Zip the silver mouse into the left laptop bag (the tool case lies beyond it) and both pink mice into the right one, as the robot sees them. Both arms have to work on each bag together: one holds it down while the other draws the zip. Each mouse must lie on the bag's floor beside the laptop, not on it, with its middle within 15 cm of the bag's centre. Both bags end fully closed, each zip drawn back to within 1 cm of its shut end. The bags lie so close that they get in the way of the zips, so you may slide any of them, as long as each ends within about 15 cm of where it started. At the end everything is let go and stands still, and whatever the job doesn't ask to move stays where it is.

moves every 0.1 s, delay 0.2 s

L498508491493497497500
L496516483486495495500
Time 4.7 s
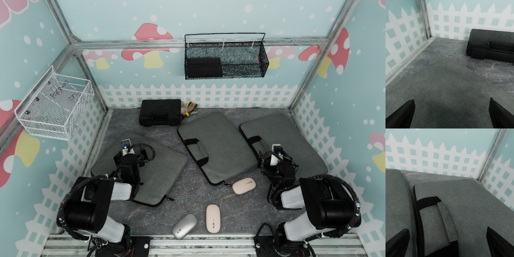C552 R594699369510519598599485493092 L430701373472530591596501529092

L495516477483492493492
L495513475482491492492
L496511476482491492491
L496510475482491491495
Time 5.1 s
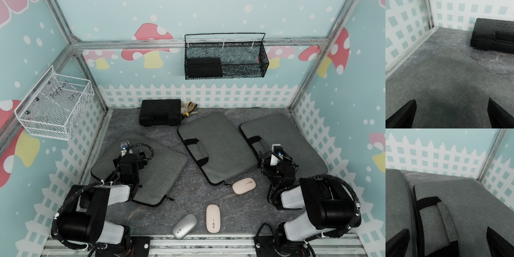C552 R594699369510519598599485493092 L429704369470540586594500533087

L495510473482490491493
L495510472482489491495
L495509470481489491492
L495507469481489491494
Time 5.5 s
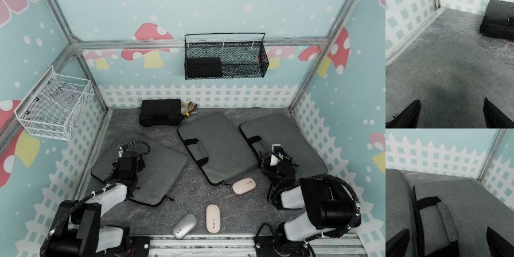C552 R594699369510519598599485493092 L428705363468554578592498539078

L495506467480489490491
L496505465479489489494
L497505464479489488491
L497505465479489488494
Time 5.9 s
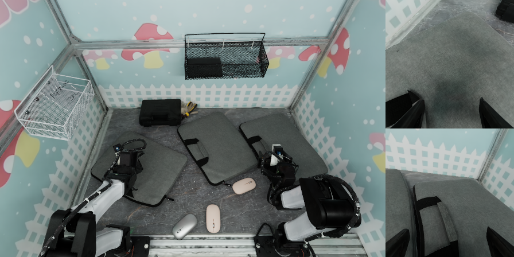C552 R594699369510519598599485493092 L427706356467570563587497548066

L498505471483491491500
L499503474485492492493
L499503477486493492493
L498502479487493493500
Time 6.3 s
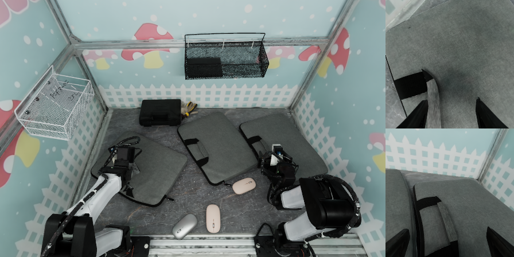C552 R594699369510519598599485493092 L426706349469582548583498556058

L499501483490494494500
L499500484490494494494
L497499485490494494494
L496498486490493494500
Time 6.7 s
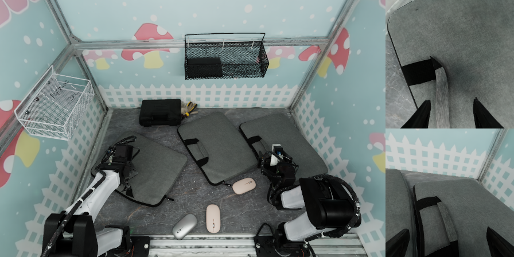C552 R594699369510519598599485493092 L426707344472588538579499561052

L497499487491494495500
L499500489493496496500
L500499491495497498500
L501498494497498499500
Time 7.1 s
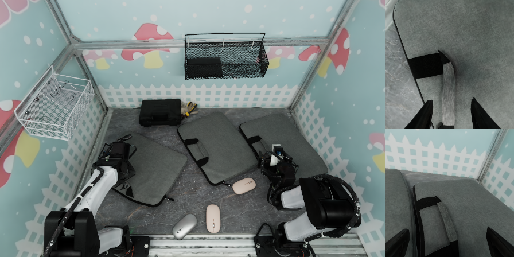C552 R594699369510519598599485493092 L425707342474592530576500565047

L500498496498498499500
L500497497
L500497497
L500497497
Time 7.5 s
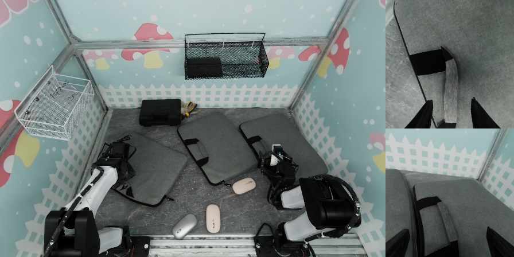C552 R594699369510519598599485493092 L425707341475593528575500566047

L500499498
hold
hold
hold
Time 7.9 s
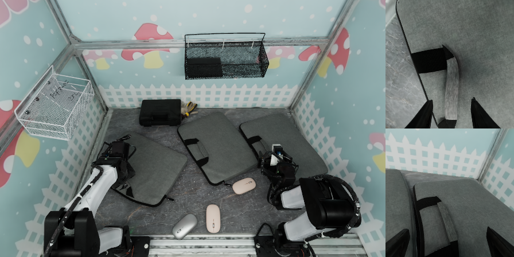C552 R594699369510519598599485493092 L425707340475593527575501567047

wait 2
L503508499
L507517497502501500500
L507522498
L505524498
L502519502501501501494
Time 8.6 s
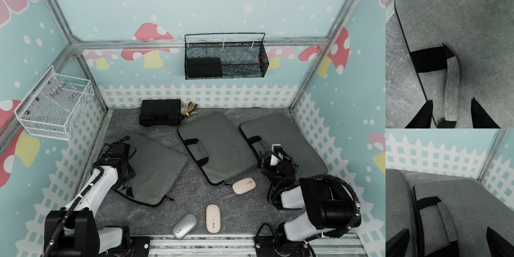C552 R594699369510519598599485493092 L425709339476593526574501567047

L501519501500501501494
L501516500500501501489
L501511499500501501492
L501506499500501501495
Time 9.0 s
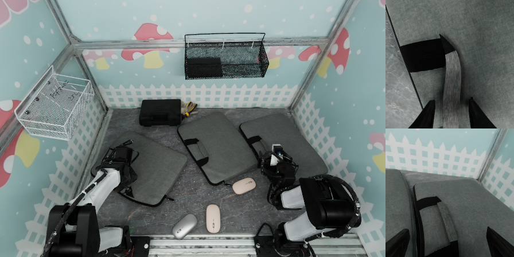C552 R594699369510519598599485493092 L426714339476593526574501567042

L501506497
L501506497
L501506497
L501505496499501501491
L500504495499500500491
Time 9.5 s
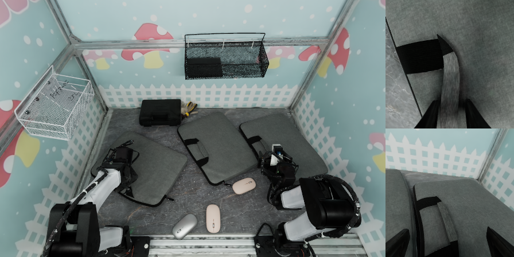C552 R594699369510519598599485493092 L426715340476593527574500567034

L500504495498500500471
L502503496498501499475
L503502497498501498482
L503502497498501498484
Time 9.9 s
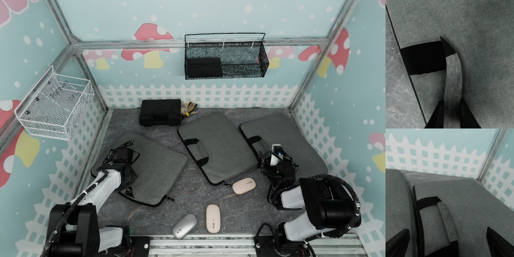C552 R594699369510519598599485493092 L425715339473592527574501567018

L500496503501501500484
L497490509504502502484
L492489513504509502490
L487487518504516502490
L482487521504521502490
L478487521504523503490
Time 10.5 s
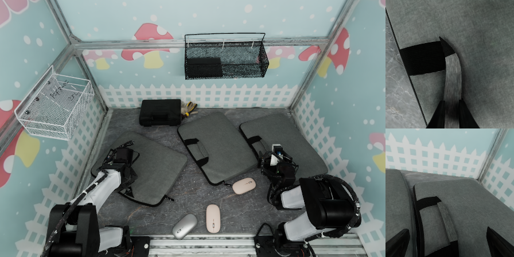C552 R594699369510519598599485493092 L425715340474592528575502566017

L478487522505523504490
L479487523505524504490
L479487525505525504490
L478486526505525504490
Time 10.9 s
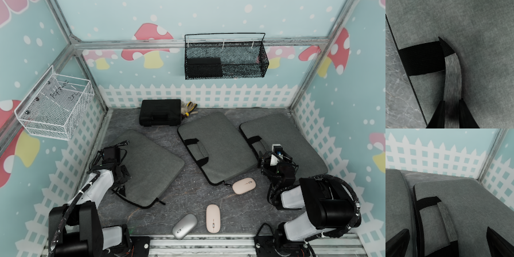C552 R594699369510519598599485493092 L419715342478593531583501556017

L478486526505525504490
L479487525505525504490
L485487522505521504490
L487488520505519504490
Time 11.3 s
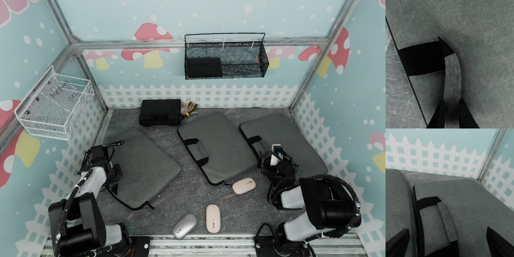C552 R594699369510519598599485493092 L411715345484593534591501541017

L489488519504518504490
L488489518504518504490
L491489517504516504490
L492491514503515503490
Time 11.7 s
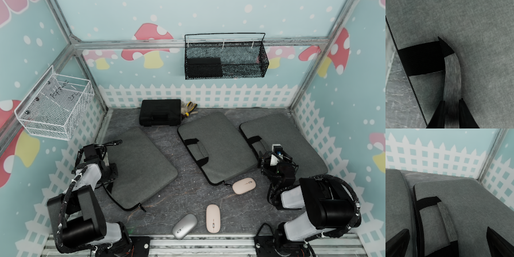C552 R594699369510519598599485493092 L407715347488593535595501530017

L491492513502514502490
L490494512501514502490
L490495510501513501490
L494495508501511501490
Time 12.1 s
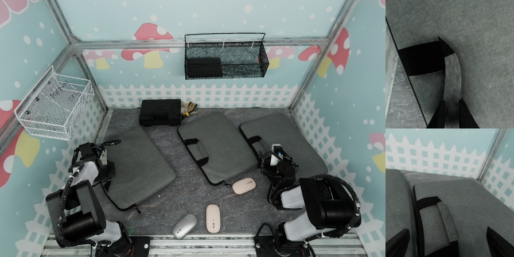C552 R594699369510519598599485493092 L405715349490593536597501524017

L496495506501509501490
L498495505501508501490
L499495505501507501490
L499495505501507501490
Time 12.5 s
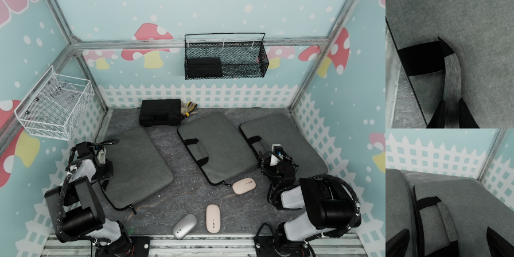C552 R594699369510519598599485493092 L403715350492593536598501519017

L499495505501507501490
L500495504501506501490
L501495503501505501490
L501495502501504501490
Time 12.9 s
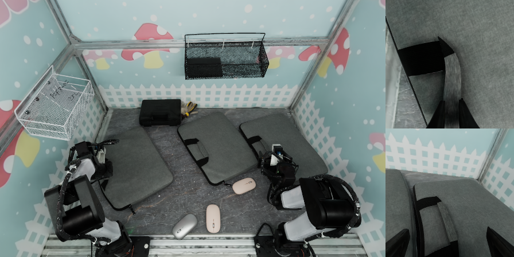C552 R594699369510519598599485493092 L403715351493593536598501517017

L500496502
L500496502
L500496503
L499496503
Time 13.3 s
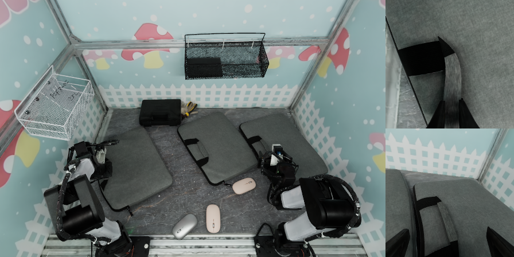C552 R594699369510519598599485493092 L403714351494593536599501513017

L499496503
L499497503
L499497503
R487507495494498498493 L500498501
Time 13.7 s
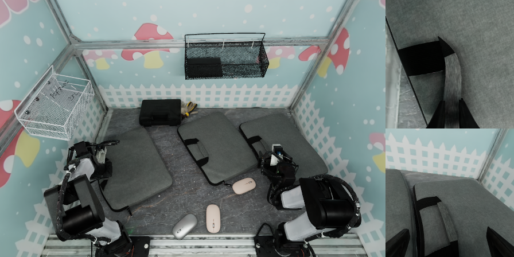C552 R594699369510519598599485493092 L403714351494593536599501512017

R474514491487496497493 L500500500500500500490
R472516490486495496500
R471517488484495495493 L500500500500500500514
R471519488482495493493 L500500500500500500512
R473514490485496494500 L500500500500500500509
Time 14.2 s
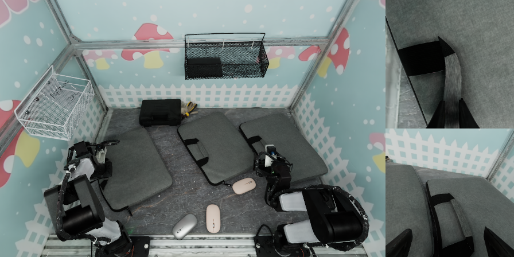C552 R585700367504526597599483501084 L403714351494593536599501512017

R471509492487495494492 L501501499500498499511
R470510491486495494492 L501502497500498499511
R467507491487494494500 L501502497500498499506
R465503492488494495491 L501498497501498500500
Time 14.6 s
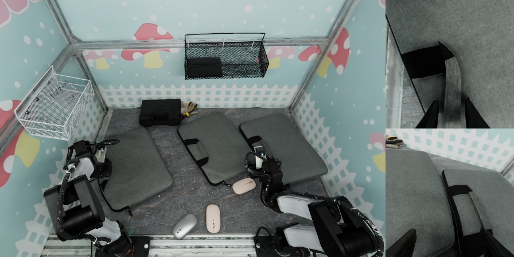C552 R574703364497538592597479512074 L402713352494593537599502511035

R465503491488494495491 L501494497503498501500
R463503490488494495500 L501491496504498501500
R476503493491497497500 L502495496502498501500
R476504493490497496491 L504494492498497499500
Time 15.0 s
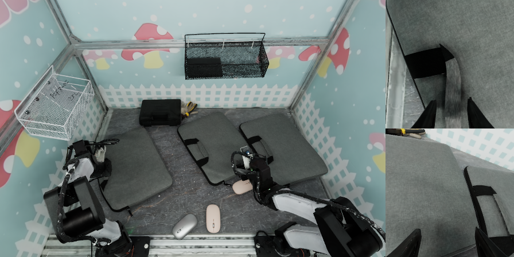C552 R560704361488548587594476525064 L402711352493592539599503511038

R472506492489496495491 L505492488495496497500
R461504491488493495500 L505486485493495496500
R472502493491495496500 L503486489495495497500
R475503493491496496492 L508492480494491497500
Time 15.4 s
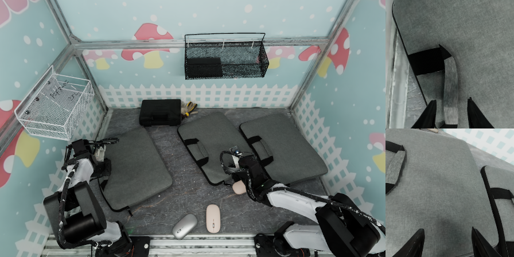C552 R549704359483556581591476535055 L403708351493592540599503510038

R472505491489495495492 L515499469492486496500
R461504490488493494495 L519499463491482497500
R471502493491495496500 L513500470493484498500
R472504491490495495491 L514507466491484497500
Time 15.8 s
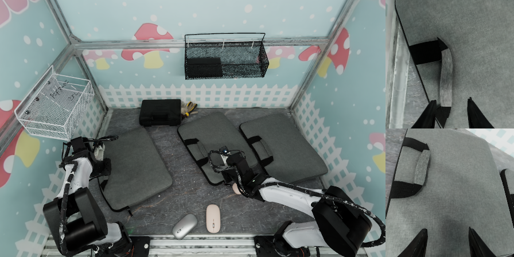C552 R538704357479563575587477544048 L406703347494593537599501515038

R471507489489494495491 L516512462489484497500
R460506487487491495500 L521512456488484497500
R470504489490493496500 L515509464490486498500
R471504488489493496492 L513508464490486498500
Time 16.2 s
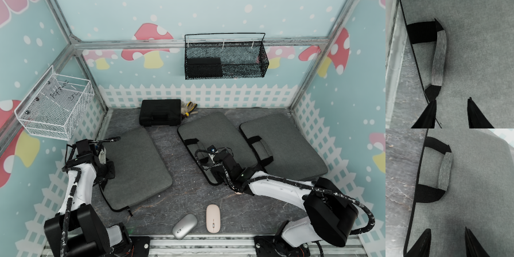C552 R527704355476570567582478553039 L412701340492594533597499525038

R469506487488492495492 L515509462490485498500
R459506486486490494495 L520510457489485498500
R469505487489492496500 L514509465491487499500
R471506486489492495491 L513509465490486499500
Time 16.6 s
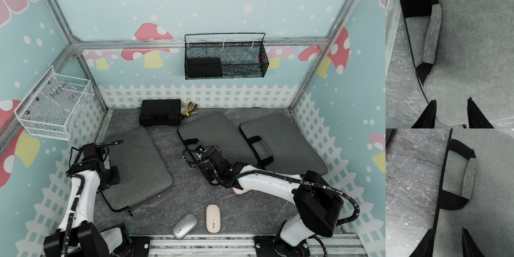C552 R516703353473576559576480562031 L419700333492596529594498533038

R471507485487492494491 L514509463489486499500
R461506485486491494495 L518509459489485499500
R471506486489493495500 L511508466491487500500
R474506485489493495493 L511509464490486500500
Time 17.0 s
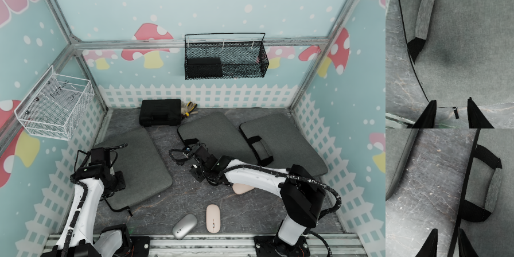C552 R504703351470582549570484570022 L426699325493597525592497539038

R473508485488492494493 L514509463490486500500
R466506487488492494500 L517508461490487500500
R462506485488491494494 L508508469491488501500
R464506483488490493494 L497509478492488502500
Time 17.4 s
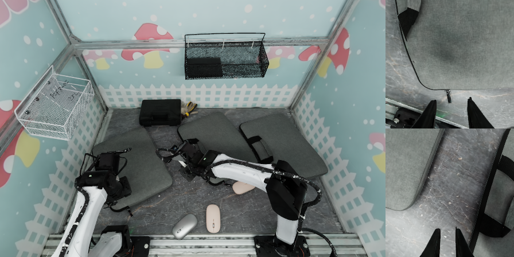C552 R495703349469586541565488575016 L432699319494598521590496543038

R473507484489491493500 L491510485492490504500
R478508485490492493500 L491510488493493504500
R483510485490492492500 L491509489494494504500
R482509487491492493500 L491509490494495504500
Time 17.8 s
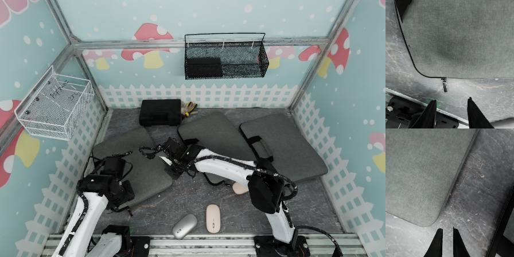C552 R480702348467589531559494581010 L436698314496598520588494548038

R489510487492494494500 L493507492495496504500
R494510487493495494490 L495504495497497503500
R495509489494495494490 L497502497
R492507491495495496500
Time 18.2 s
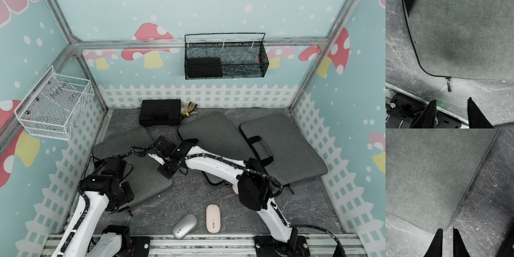C552 R473702347467591524554497584010 L434700313493598516586498551038

R492507491496495496500
R494508490496496496500
R493508491496496496500
R493509491496496496500
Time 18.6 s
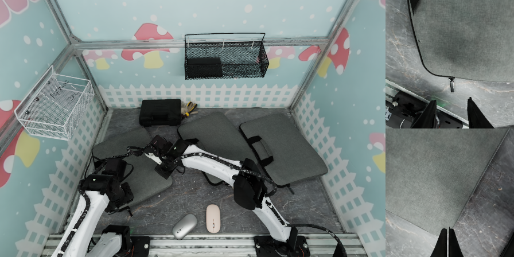C552 R470702347467592521552499585000 L433700312491599514585500553038

R495509492496496496500
R498509492497496496500
R501509491497497496500
R502509492497497496500
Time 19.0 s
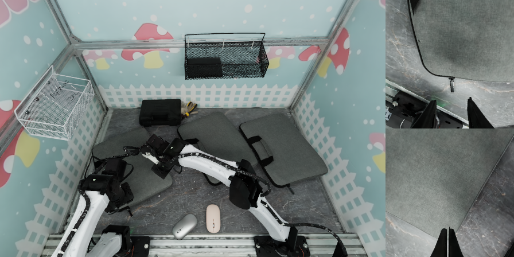C552 R467702346467592519551500586000 L433700312491599514585500553038

R501508492497497496500
R501508493498497497500
R500508493498498497500
R501508494498498497500
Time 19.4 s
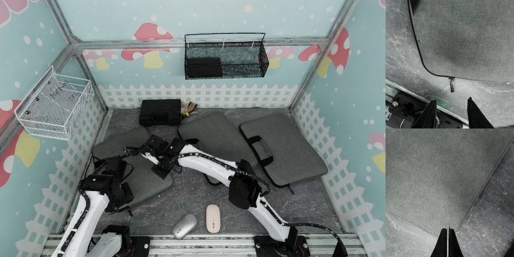C552 R467702346468593518550500586000 L433700312491599514585501553038

R501508495498499497500
R501504498
hold
R500496501
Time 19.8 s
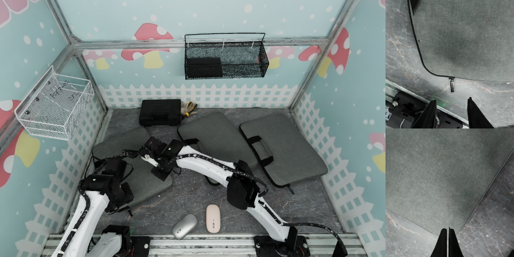C552 R467705344470594516549501587000 L433700312491599514585501553038

R499496501
R499497501
R499497501
R499497501
R500498501
hold
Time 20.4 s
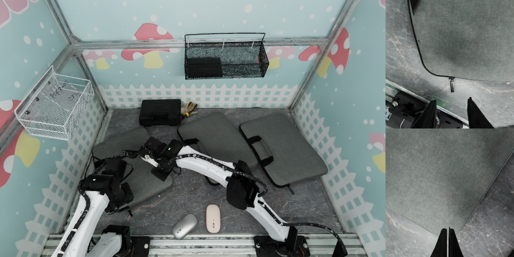C552 R467704344471594516549501587000 L433700312491599514585501553038

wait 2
R494509503500493501500
R487518507500485501500
R484525510500485501500 L507511492496500496500
R485531511500487500500 L513523484491500492500
R492530510499491499500 L515527481490500491500
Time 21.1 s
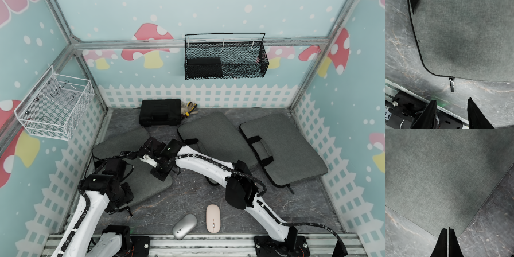C552 R466705344469594515544501590000 L433700312491599514585501553038

R496524509500494499500 L516530483490499491500
R497519508500497501500 L515530486491499492500
R498514506 L512525491493499494500
R505521502498500498500 L508521499498499496500
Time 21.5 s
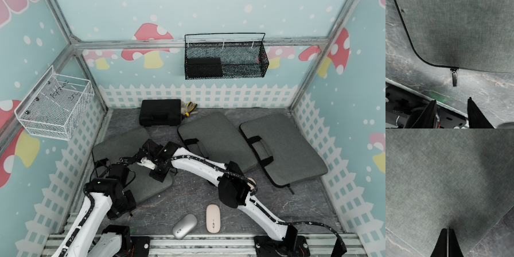C552 R462713346468594511533501594000 L437710305498600502585501552038

R511526499497500494500 L504517506502499497500
R514528498496500492500 L502517508503499498500
R513524498496500493500 L502512508
R515528497496501492500 L501508508
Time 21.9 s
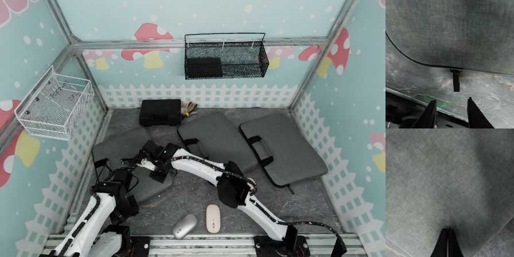C552 R461716346468594510532501595000 L439717302501600496585501552038

R517531497495501491500 L500505508
R518534496495501490500 L500504507501499500500
R519536495494501489500 L500504505
R521539494494501488500 L500504504
